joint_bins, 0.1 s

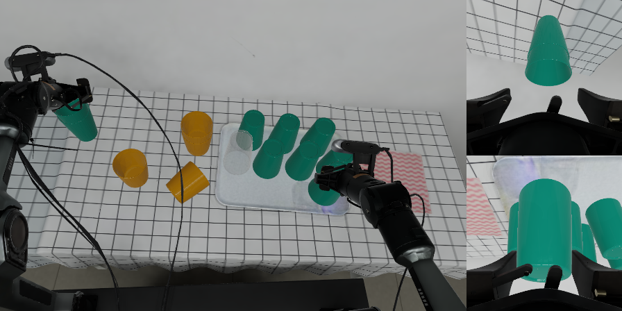R joints 9 67 -48 -10 39 16, 311 -273 179, 57 -3 -82, 5 100 0, 63. L joints 5 97 -79 5 36 -14, 460 388 202, 61 17 -77, -30 95 -2, 99. Camera 5 10 838, 45 -5 -89, 4 -100 8

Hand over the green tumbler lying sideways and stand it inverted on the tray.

128 128 129 128 127 128 56 128 129 129 128 126 128 254
